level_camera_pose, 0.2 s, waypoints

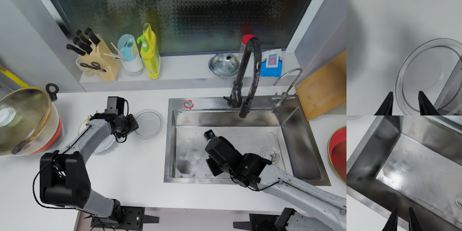R 84 737 223, -24 86 45, 89 1 45, 17. L -267 783 384, 10 94 34, 87 -25 43, 37. Camera 1068, -9 87 49, 99 10 0
R521684306476586545589501545017 L433696346510594534587475543037

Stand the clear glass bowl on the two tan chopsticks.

R521684306477586546589500545017 L433702347510594531587476543038
